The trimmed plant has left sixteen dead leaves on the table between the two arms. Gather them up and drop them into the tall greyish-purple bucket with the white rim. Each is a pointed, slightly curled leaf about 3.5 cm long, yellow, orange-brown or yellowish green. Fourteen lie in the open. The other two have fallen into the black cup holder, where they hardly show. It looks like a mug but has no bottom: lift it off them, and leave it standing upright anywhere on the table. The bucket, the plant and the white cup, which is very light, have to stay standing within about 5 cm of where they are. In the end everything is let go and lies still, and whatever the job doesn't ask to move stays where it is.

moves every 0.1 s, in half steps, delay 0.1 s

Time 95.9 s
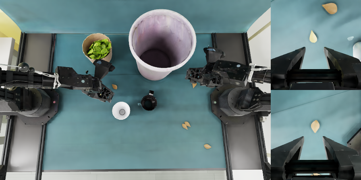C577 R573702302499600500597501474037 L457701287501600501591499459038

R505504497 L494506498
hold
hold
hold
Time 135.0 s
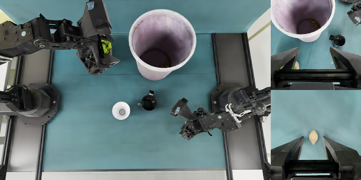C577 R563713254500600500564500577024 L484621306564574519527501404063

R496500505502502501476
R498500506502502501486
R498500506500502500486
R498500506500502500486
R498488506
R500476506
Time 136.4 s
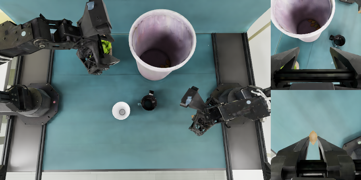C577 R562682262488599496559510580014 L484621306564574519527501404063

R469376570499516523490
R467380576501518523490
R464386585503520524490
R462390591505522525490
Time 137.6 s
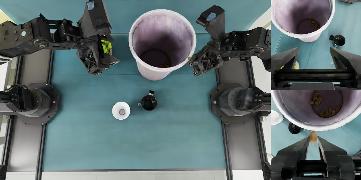C577 R542635308460590516574522563014 L484621306564574519527501404063

R451434568512502514490
R456442557512500514490
R465450543511500512490
R472456533509500511490
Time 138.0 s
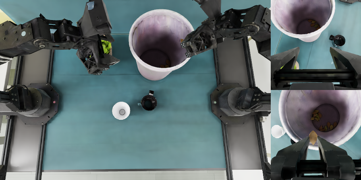C577 R535628318456587521573521565014 L484621306564574519527501404063

R484466522506500508490
R491474514504500506490
R495480509503502505490
R496480507502502507490
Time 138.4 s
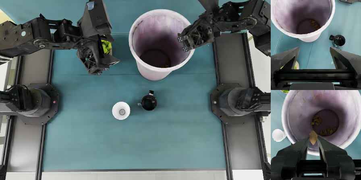C577 R533627320455587522573521565014 L484621306564574519527501404063

R496478505504502508490
R498480506504502508490
R499484504
R499486502
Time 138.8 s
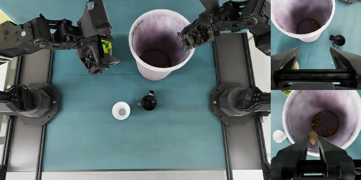C577 R533625320454586523573521565014 L484621306564574519527501404063

R501490503
R502492501
R502496501
hold
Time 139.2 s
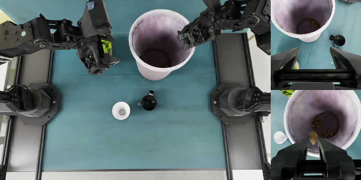C577 R533624321453585524573522565014 L484621306564574519527501404063

hold
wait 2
R500500500498500499525
R501500498500498500525
R505498491501496498540
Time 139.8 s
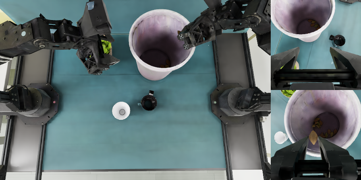C577 R533624321452585524573523565034 L484621306564574519527501404063

R509498484503492497530
R519498468505484497518
R526502454508476496505
R532510441508470494500
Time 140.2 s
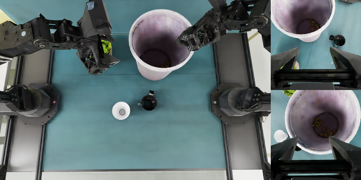C577 R536622318451584524569521570063 L484621306564574519527501404063

R536512434510466495500
R539512431510464495500
R540514429511464493500
R537516430511462493500
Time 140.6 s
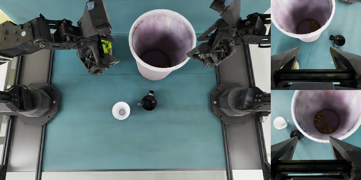C577 R543621307447582520554514583063 L484621306564574519527501404063

R537516430511460493500
R538516435511460493500
R532516439509464492500
R523518455506472494500
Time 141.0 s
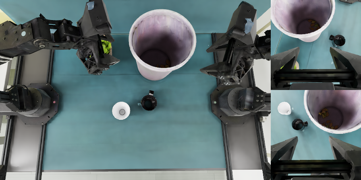C577 R550620296443581514534507594063 L484621306564574519527501404063

R517520461504476493500
R515520467504478493500
R512518468504480493500
R509520471505480491500
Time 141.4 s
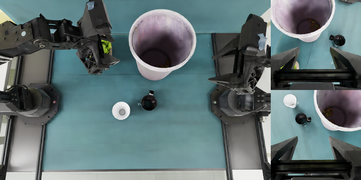C577 R554620290441580510522504597063 L484621306564574519527501404063

R506520475502484492500
R503522484501490492500
R502522486501490492500
R501522485502488492500
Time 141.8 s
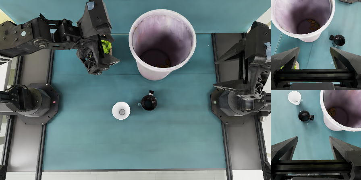C577 R555620288441580508516502599063 L484621306564574519527501404063

R502522480502486492500
R502522480502486492500
R501522485501490492500
R497520491501494492500
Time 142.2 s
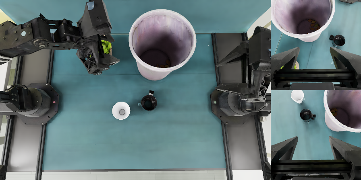C577 R557620285440580506511500599063 L484621306564574519527501404063

R496522494501496492500
R496520494501496492500
R495520496499498491500
R493520496499496491500
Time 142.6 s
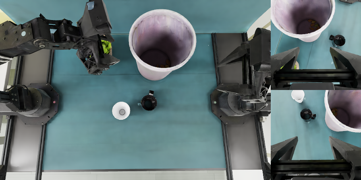C577 R557620285441580506510500599063 L484621306564574519527501404063

R493518496500498494500
R496514499
R497506497
R498502499
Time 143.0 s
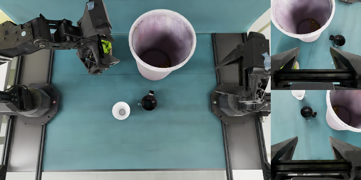C577 R556622285443582505509500600063 L484621306564574519527501404063

hold
hold
hold
hold
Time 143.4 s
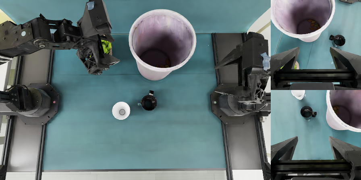C577 R556622285443582506509500600063 L484621306564574519527501404063

hold
hold
hold
hold
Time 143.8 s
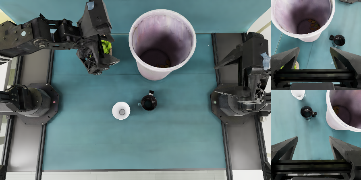C577 R556622285443582506509500600063 L484621306564574519527501404063

hold
hold
hold
hold
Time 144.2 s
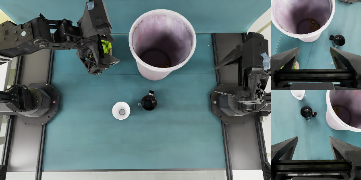C577 R556622285443582506509500600063 L484621306564574519527501404063

hold
hold
hold
hold
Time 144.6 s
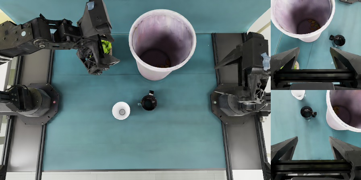C577 R556622285443582506509500600063 L484621306564574519527501404063

done
